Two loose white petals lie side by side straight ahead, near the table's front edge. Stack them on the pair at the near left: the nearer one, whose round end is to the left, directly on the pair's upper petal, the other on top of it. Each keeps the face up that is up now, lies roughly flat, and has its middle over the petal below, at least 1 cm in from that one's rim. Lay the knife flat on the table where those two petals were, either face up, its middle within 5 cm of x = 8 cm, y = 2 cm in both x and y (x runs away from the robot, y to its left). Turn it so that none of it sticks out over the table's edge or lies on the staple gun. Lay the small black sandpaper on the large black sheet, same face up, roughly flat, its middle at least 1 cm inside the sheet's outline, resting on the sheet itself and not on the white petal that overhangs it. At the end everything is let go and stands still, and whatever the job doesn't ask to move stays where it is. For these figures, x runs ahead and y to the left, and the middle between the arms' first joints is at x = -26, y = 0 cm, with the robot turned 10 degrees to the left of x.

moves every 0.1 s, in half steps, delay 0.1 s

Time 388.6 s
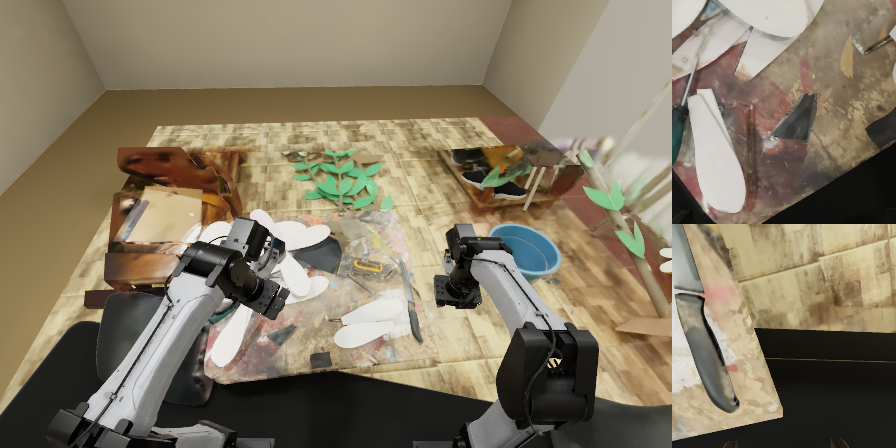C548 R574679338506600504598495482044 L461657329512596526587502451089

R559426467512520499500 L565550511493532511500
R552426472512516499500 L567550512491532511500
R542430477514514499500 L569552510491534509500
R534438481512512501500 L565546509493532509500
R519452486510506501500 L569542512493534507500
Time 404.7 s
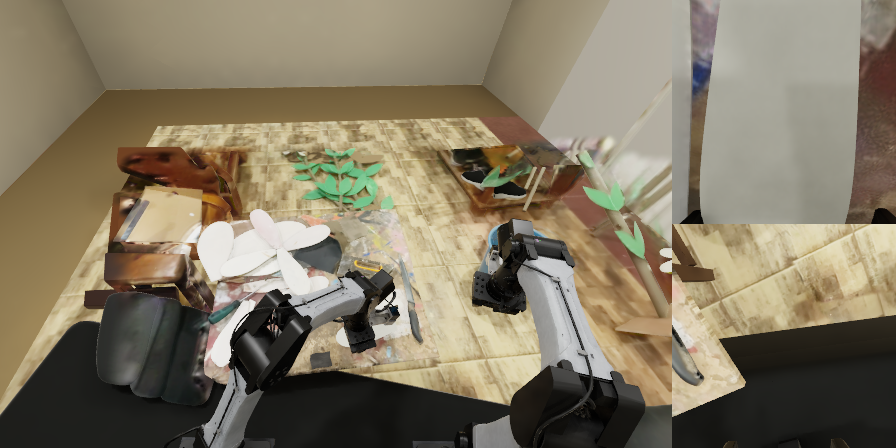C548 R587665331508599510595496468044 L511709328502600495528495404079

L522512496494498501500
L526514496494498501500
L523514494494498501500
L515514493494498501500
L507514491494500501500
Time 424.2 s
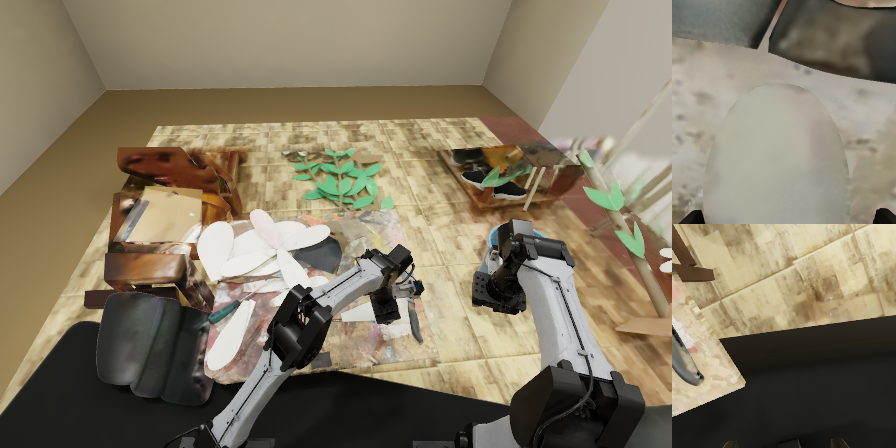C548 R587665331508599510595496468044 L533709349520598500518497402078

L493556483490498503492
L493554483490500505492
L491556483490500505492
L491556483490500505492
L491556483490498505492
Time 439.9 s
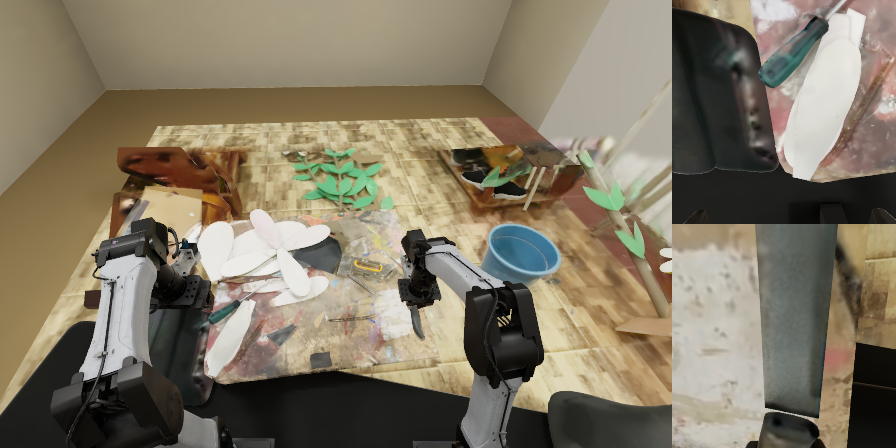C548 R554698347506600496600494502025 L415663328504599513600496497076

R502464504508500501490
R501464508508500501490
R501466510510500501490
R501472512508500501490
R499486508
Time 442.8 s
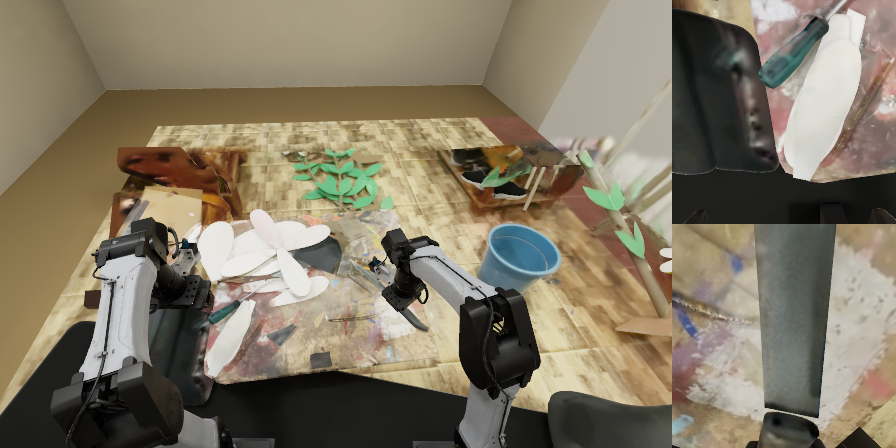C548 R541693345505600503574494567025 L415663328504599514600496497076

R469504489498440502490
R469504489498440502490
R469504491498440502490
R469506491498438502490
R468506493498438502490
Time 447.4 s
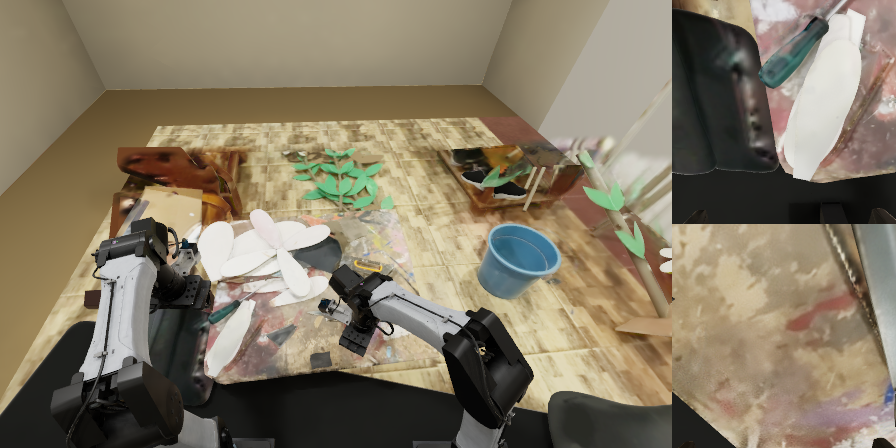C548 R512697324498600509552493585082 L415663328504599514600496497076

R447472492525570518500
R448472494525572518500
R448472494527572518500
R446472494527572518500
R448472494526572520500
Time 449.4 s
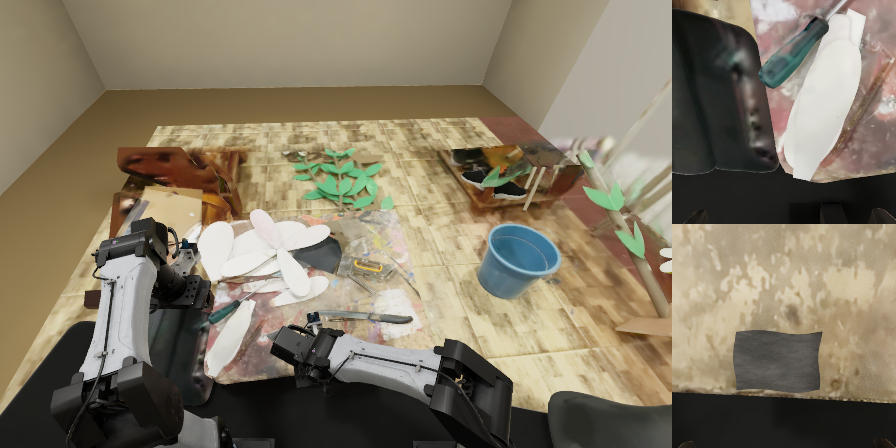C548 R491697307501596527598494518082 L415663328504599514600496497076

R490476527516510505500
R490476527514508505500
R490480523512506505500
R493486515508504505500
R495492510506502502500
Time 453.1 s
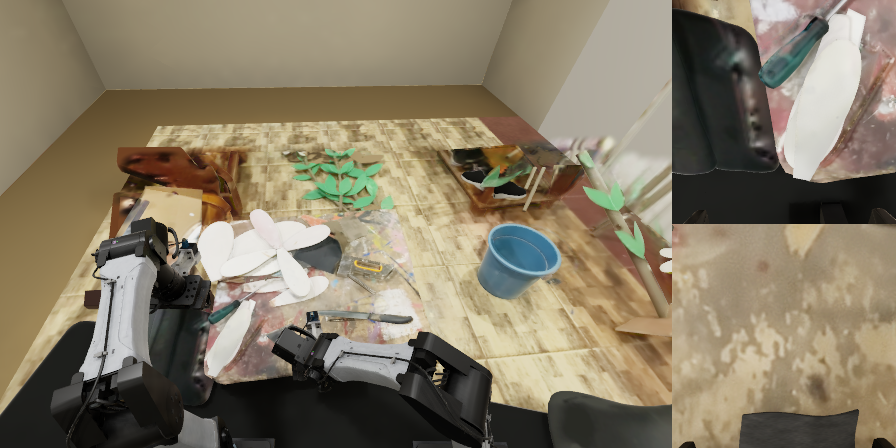C548 R487707314496593535599499514082 L415663328504599514600496497076

R528538482489496491500
R528538482489496489500
R528536482489496489500
R528536482489498489500
R528536482489498489500
R528536482489498489500
R528538482489498491500
R528540482489498493500
R528540482489498493500
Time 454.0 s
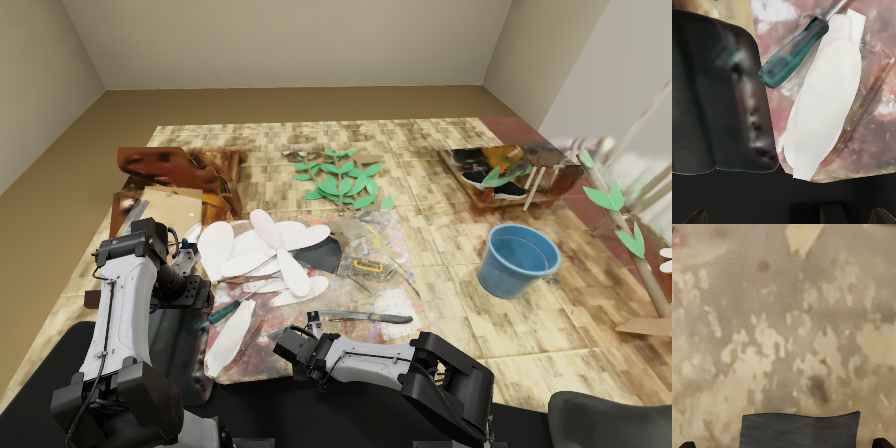C548 R487707314495593536599500514082 L415663328504599514600496497076

R528540482489498491500
R528540482487498491495
R528540482487498491495
R528540482487498491492
R528540482487498491492
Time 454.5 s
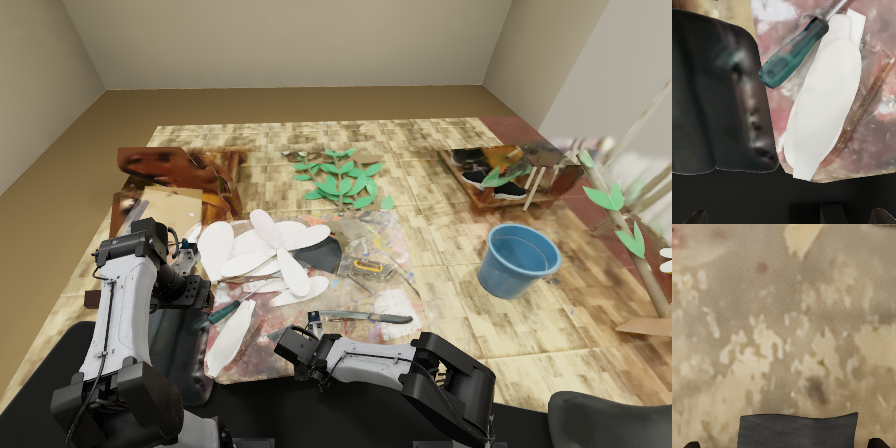C548 R488707315495593536599500514075 L415663328504599514600496497076

R526540482487498491492
R526540480487498491492
R526540478487498491492
R526540478487498491492
R526538478487498491492
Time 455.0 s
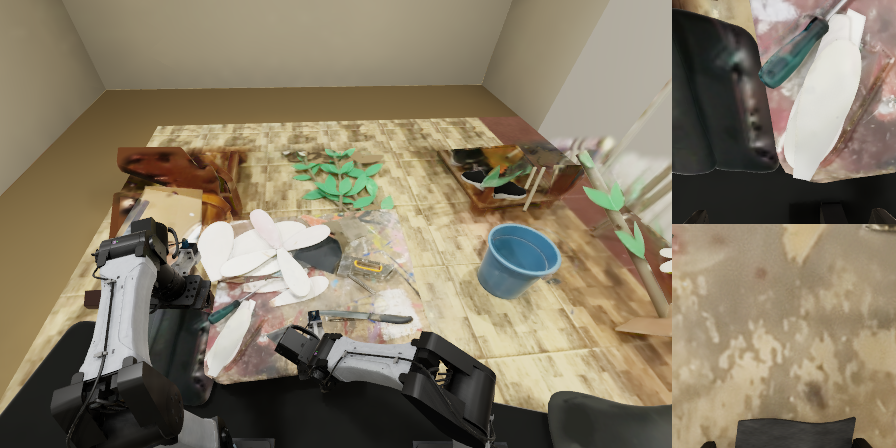C548 R488707315494593537599501514061 L415663328504599514600496497076

R526538478487498489492
R526538478487498489492
R526538476487498489492
R528538476487498489492
R528538476487498489495
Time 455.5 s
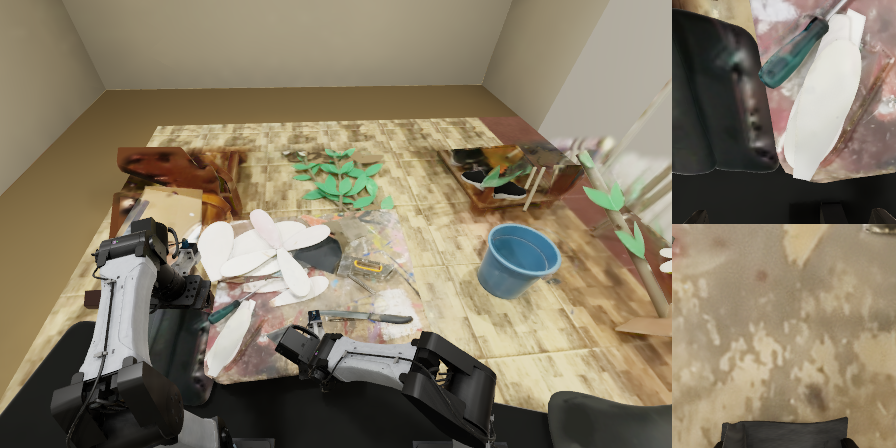C548 R487707315494593537599501514052 L415663328504599514600496497076

R528538476487498489495
R518512481489498493506
R509488487492498497500
R509448487492498497500
R507410487492498497500
R505414488494498500500
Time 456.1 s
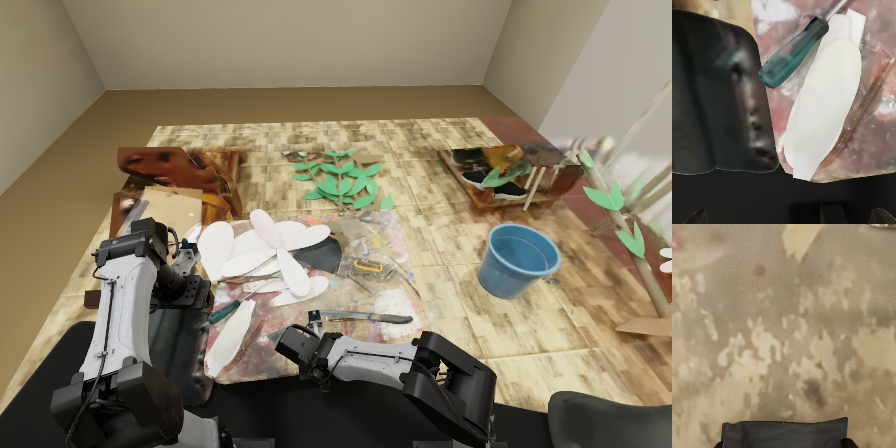C548 R488705314496594534599499514048 L415663328504599514600496497076

R503432492496498502506
R506460495
R504474496498498500506
R498474500502498502506
R494472501
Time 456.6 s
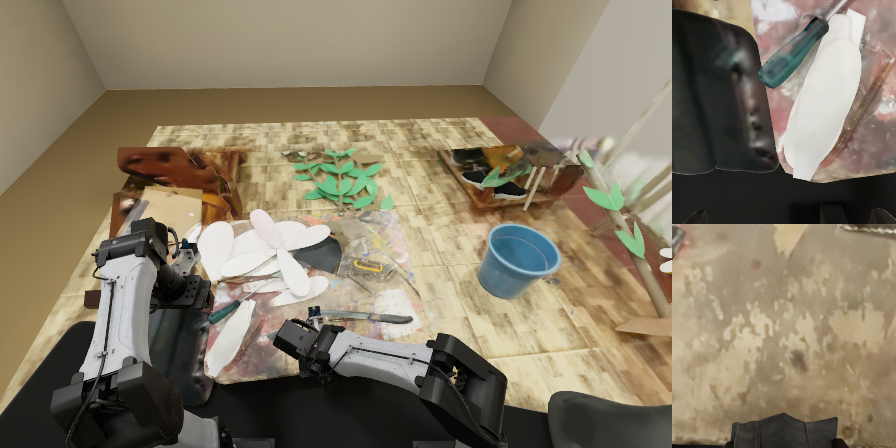C548 R490700313497595531599498515042 L415663328504599514600496497076

R492472503503500506506
R492476503503500506500
R494484503502500504506
R498496500
R500502500500500500506
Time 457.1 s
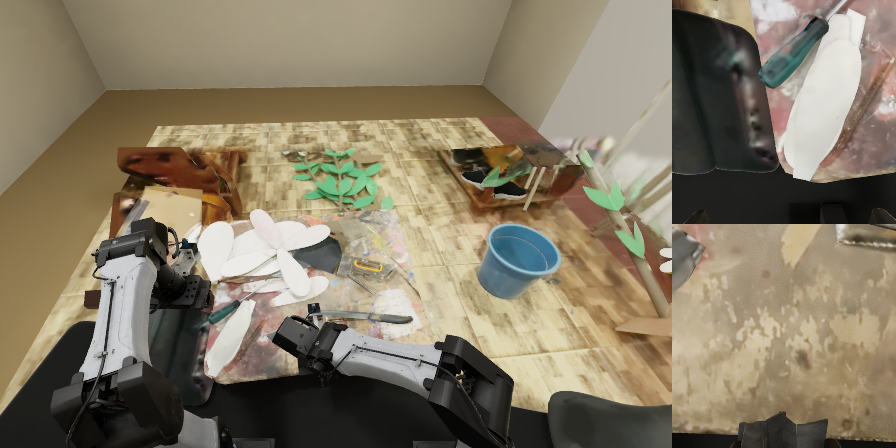C548 R488696314495594533599501515037 L415663328504599514600496497076

hold
R500504498500500500506
hold
R500504500500500500506
hold
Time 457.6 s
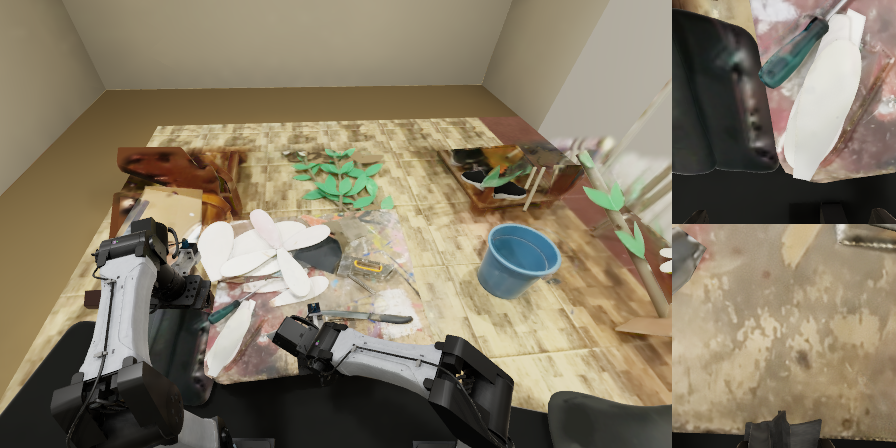C548 R488696314495594533599500515031 L415663328504599514600496497076

R500504500500500500506
hold
hold
hold
hold
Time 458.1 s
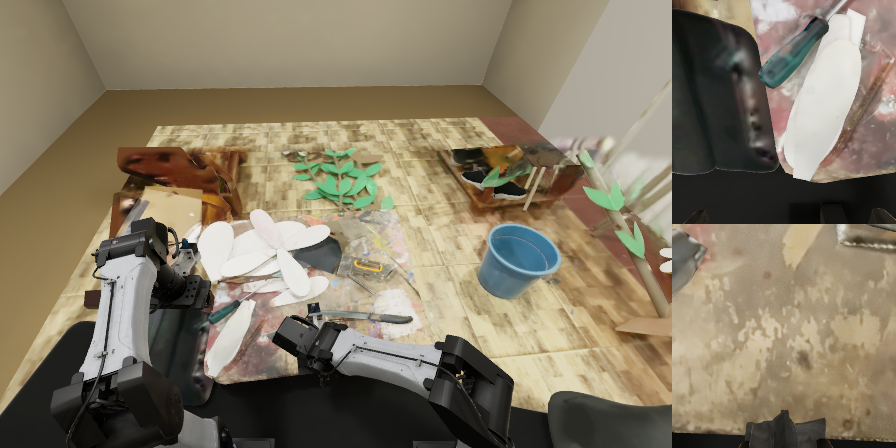C548 R488696314494594533599501515030 L415663328504599514600496497076

R502504498
R502504498
R504504498
R504502500
hold
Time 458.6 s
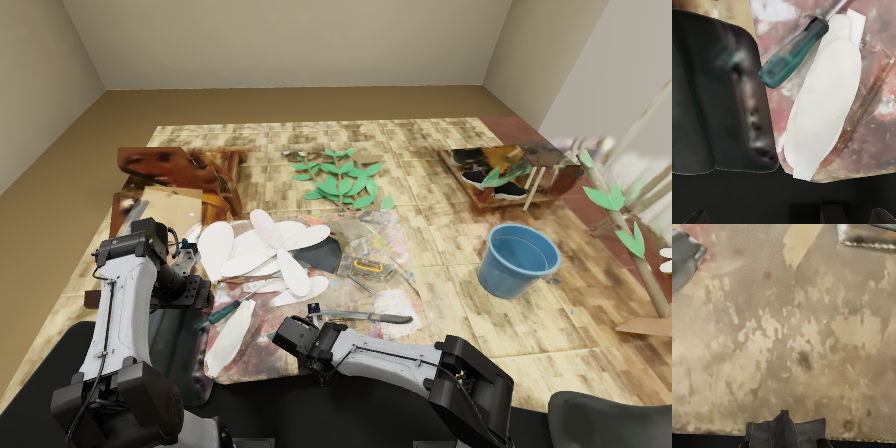C548 R488696314494594533599501515030 L415663328504599514600496497076

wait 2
R500496530502496500500
R501492558504492500500
R500490568506492502500
R493488580508490505500
R485488583508486505500
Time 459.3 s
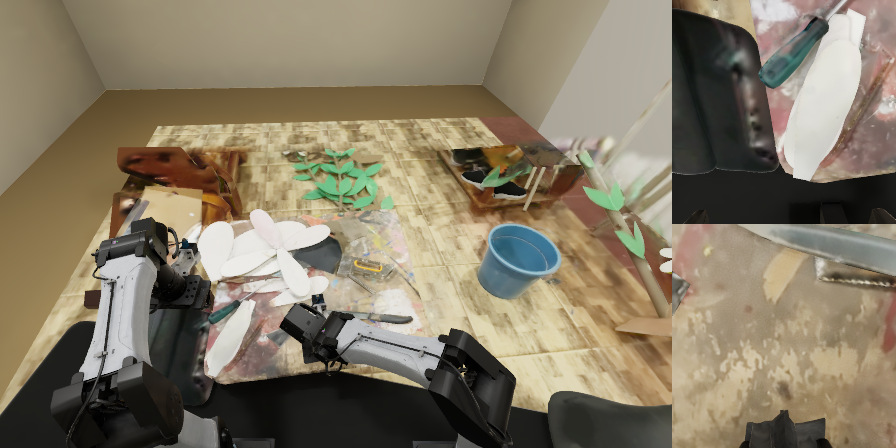C548 R491695322494594535599501516030 L415663328504599514600496497076

R482490591508484503500
R484492575506486502500
R486490575508484503500
R486490577506484502500
R484488591508482505500
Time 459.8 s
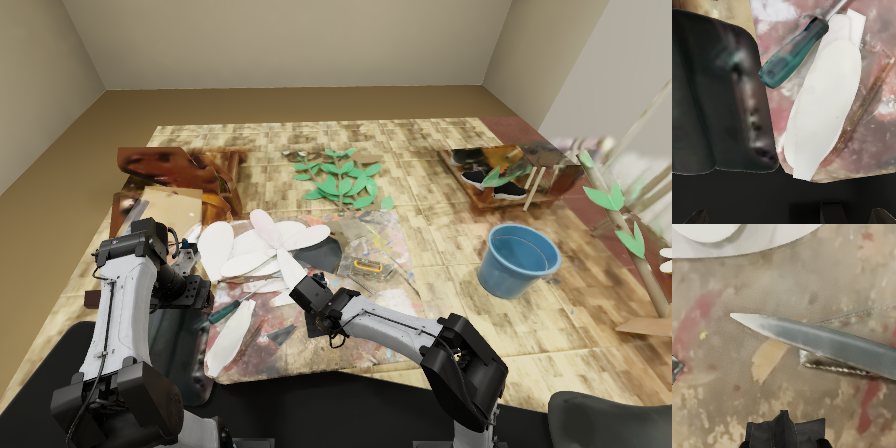C548 R491693337490592537597501523030 L415663328504599514600496497076

R485490579508486505500
R490494577508486505500
R485496579508484503500
R482494593508484505500
R484496577508486505500
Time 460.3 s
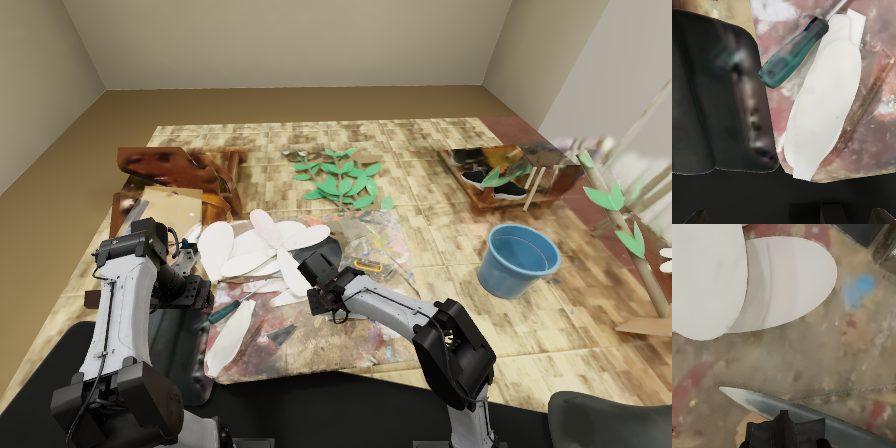C548 R490692352486591540596502529030 L415663328504599514600496497076

R489498579508486505500
R489500579508484505500
R486500595508484505500
R488502577506486504500
R492504578506486502500
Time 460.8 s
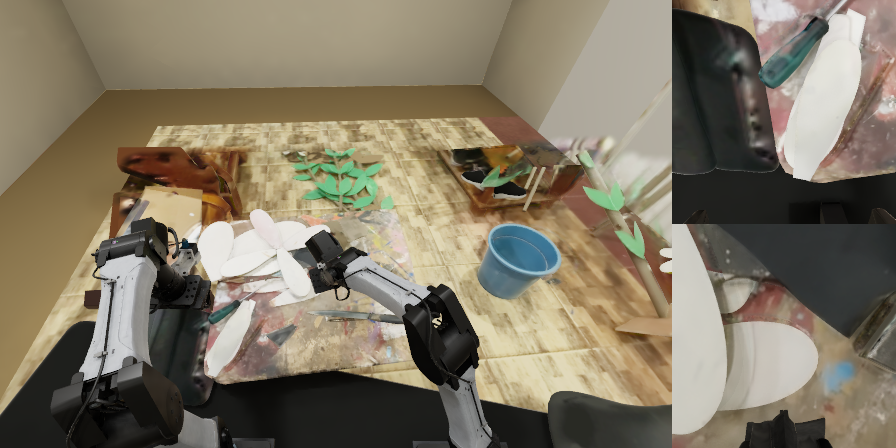C548 R491691369482588543594502535030 L415663328504599514600496497076

R492506576506486502500
R491506588506484502500
R494510568504486502500
R498514568502486500500
R495518566502486500500
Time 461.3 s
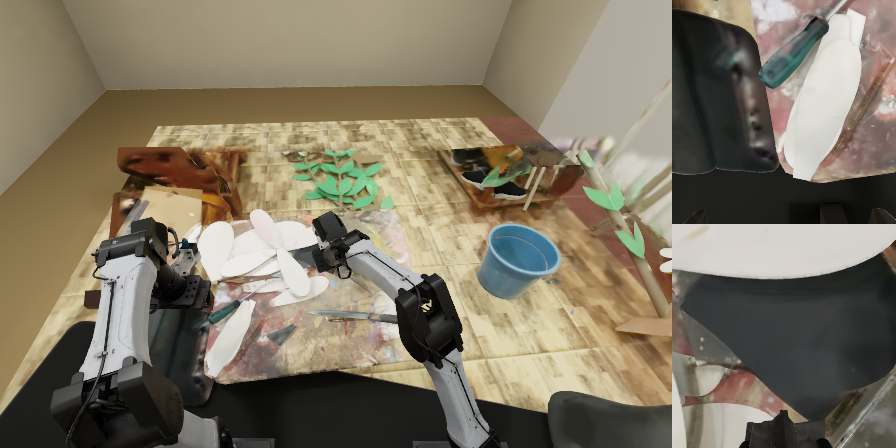C548 R491691384478586546591501541030 L415663328504599514600496497076

R488518571502486502500
R494522550500488502500
R496536530496492500500
R491542515496494500500
R485542517496496500500
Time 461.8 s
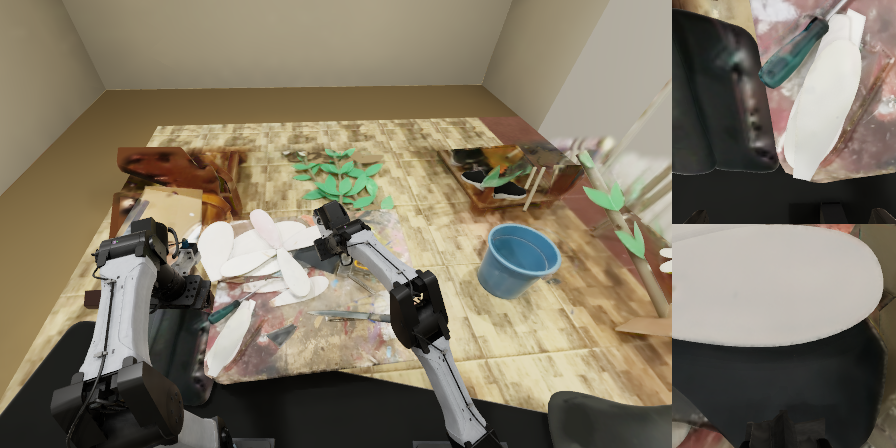C548 R490693394475585547589501545030 L415663328504599514600496497076

R485542517
R485536515
R489528509
R492524505
R491524507
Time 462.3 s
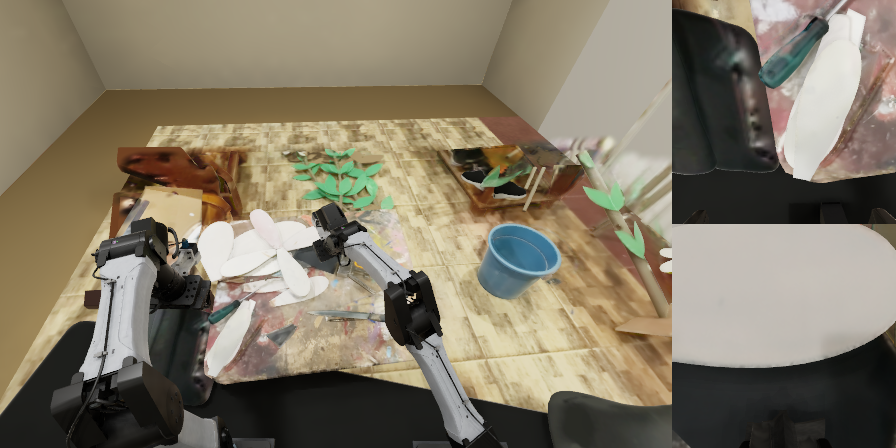C548 R489698396476585546589501545030 L415663328504599514600496497076

R492528505
R489534507
R489532507
R492532505
R492528503
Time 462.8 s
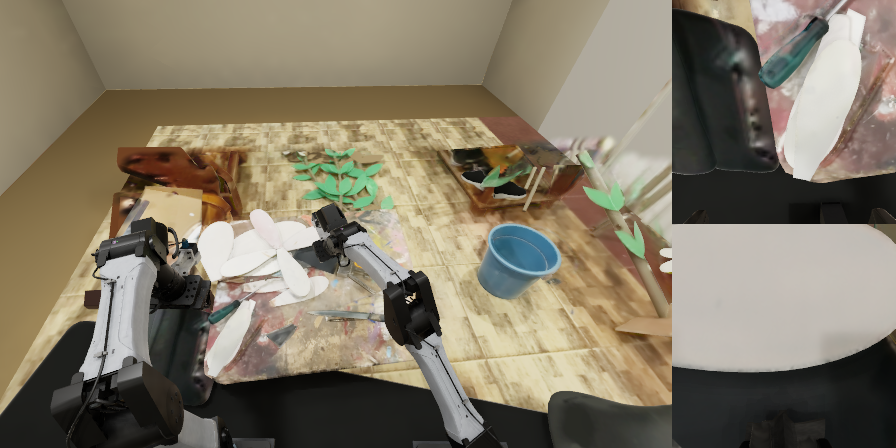C548 R489699397476585546589501545030 L415663328504599514600496497076

R492526503500498504540
R492526503500498504540
R494524503498498502522
R492514505
R494508503
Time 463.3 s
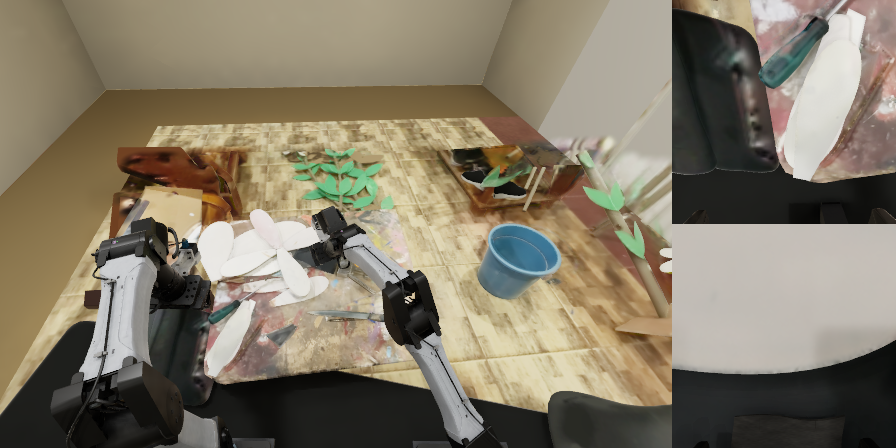C548 R489702397475586545589502546069 L415663328504599514600496497076

R496498504
R498490504
R498490504
R498494502
hold
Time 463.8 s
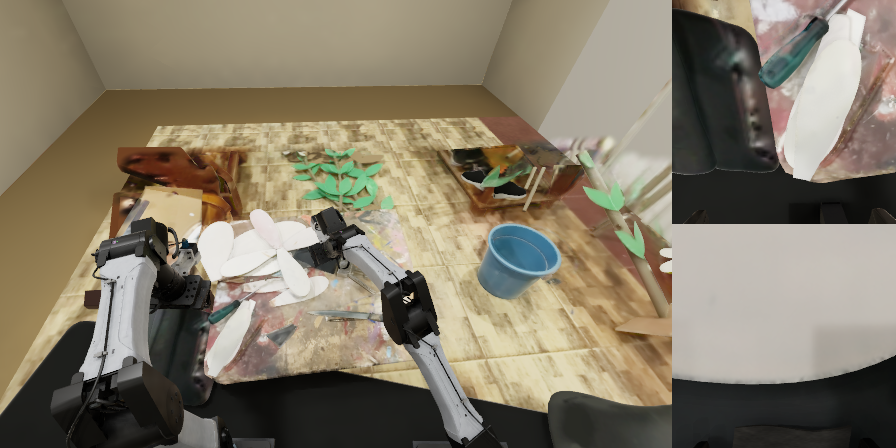C548 R488702397474585545589502546069 L415663328504599514600496497076

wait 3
R509472489
R516442475
R534406457
R549370442
R559360441500502500500
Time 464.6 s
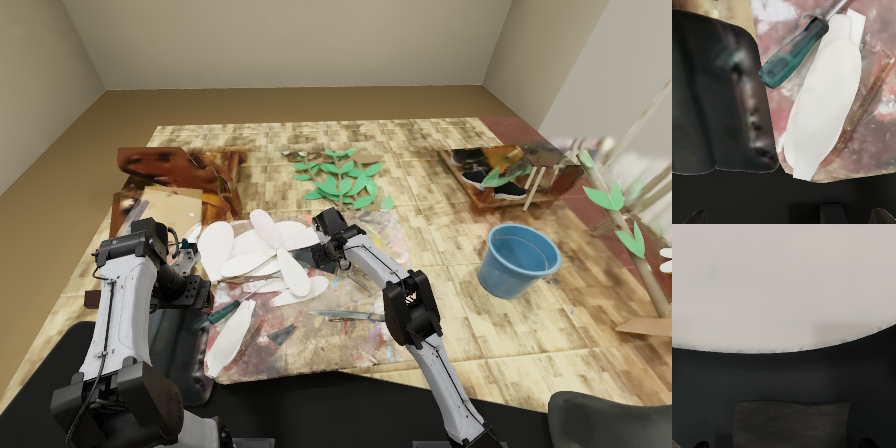C548 R491698392476587542589502547069 L415663328504599514600496497076

R567376447500506500500
R577414444492508495500
R560464453489506493500
R561478447485506491500
R565476441485508491500
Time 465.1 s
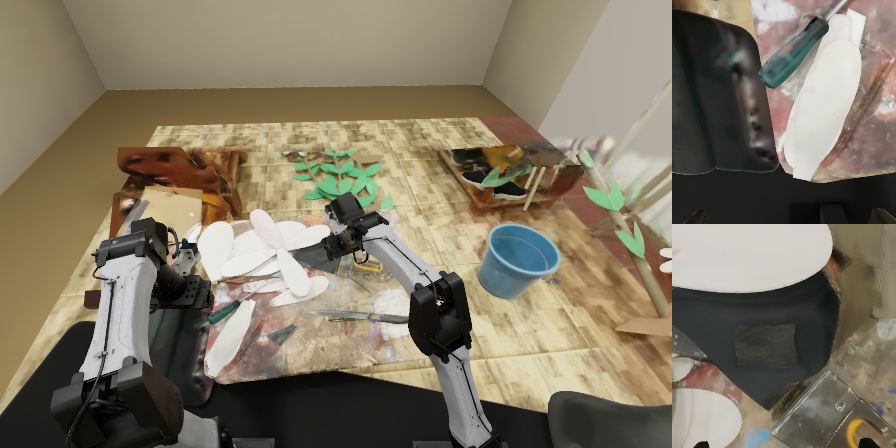C548 R501682386478588543590502543069 L415663328504599514600496497076

R578462430485508491500
R564452449493508493500
R566444451494508496500
R569452445493508493500
R580462432487508491500
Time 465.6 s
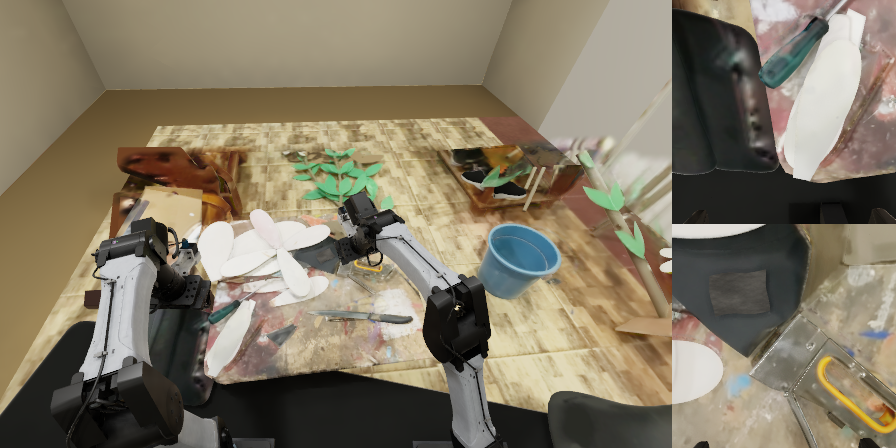C548 R512677378482591537592502539069 L415663328504599514600496497076

R565468445491506491500
R567464445491506491500
R569464440489506491500
R580462428485508489500
R567466441489508491500
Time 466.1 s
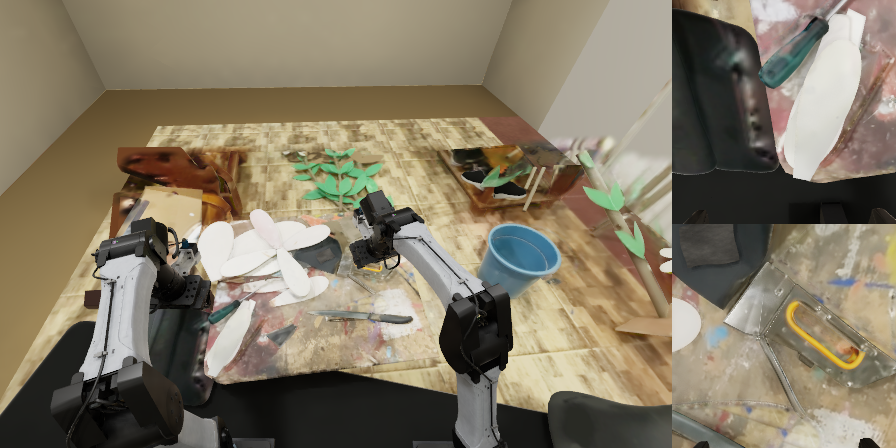C548 R523672370487594532594501535069 L415663328504599514600496497076

R567466439489508491500
R565472437489506491500
R568474433487506489500
R565472439489506491500
R548476450491504491500
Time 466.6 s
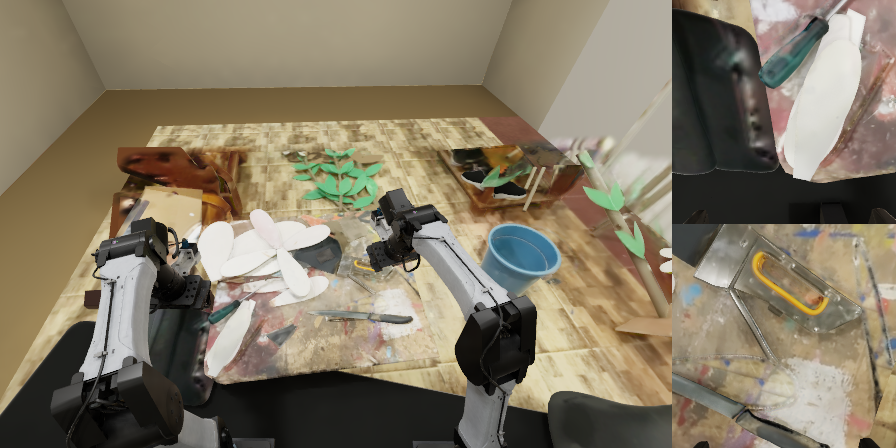C548 R534667364491596528595500531069 L415663328504599514600496497076

R542482453491502491500
R538486455491502491500
R538484457493502493500
R538482459495504494500
R533480461497504494500
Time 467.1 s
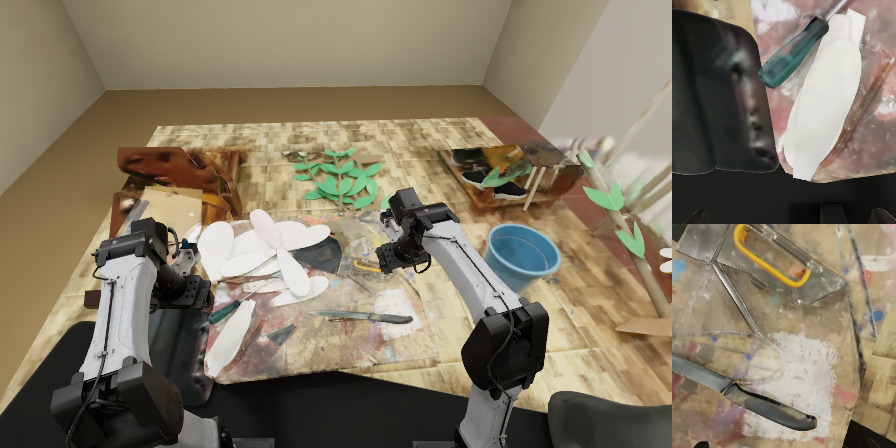C548 R538665360493597525595499530069 L415663328504599514600496497076

R531484462495504494500
R529486462495502494500
R531486462495502494500
R527486466497502494500
R523488470497502494500
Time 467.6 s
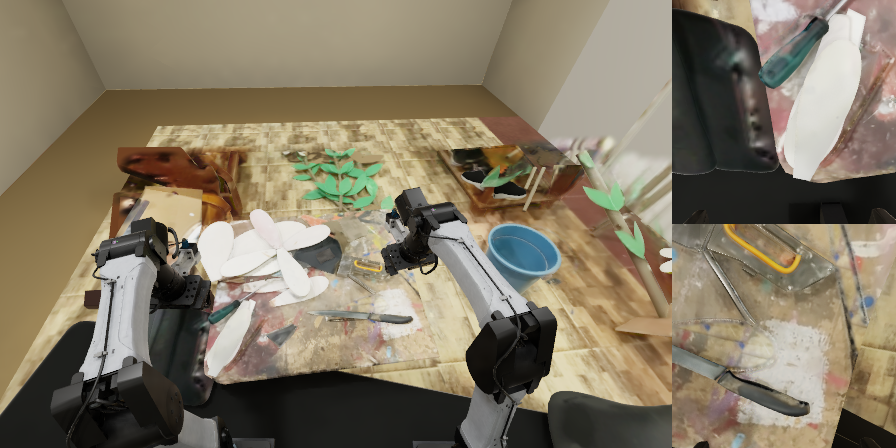C548 R541664358494597523596499529069 L415663328504599514600496497076

R518490471497502494500
R518492473497502494500
R516492473
R516492475
R514492479
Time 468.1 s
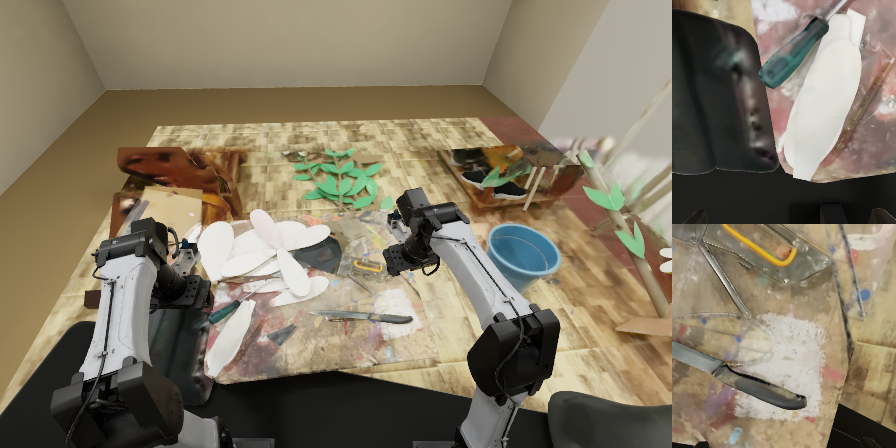C548 R542664356496597522596498529069 L415663328504599514600496497076

R509494487
R505498492
R502502496
hold
hold
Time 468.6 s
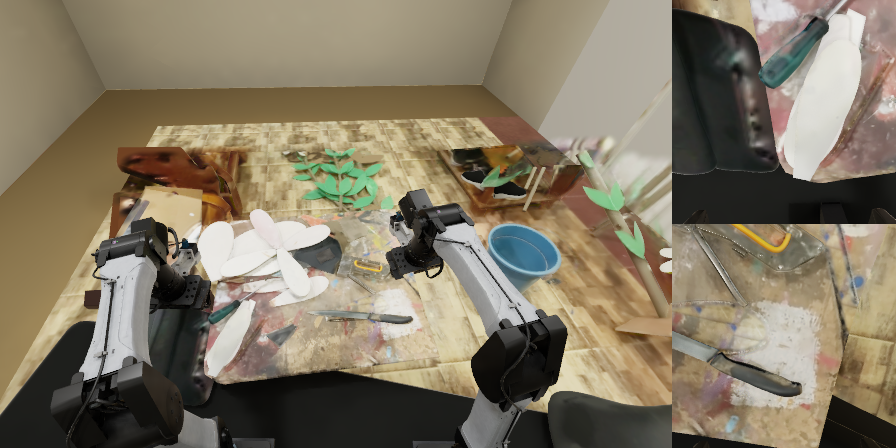C548 R543662354497598522596496529069 L415663328504599514600496497076

hold
hold
hold
hold
hold
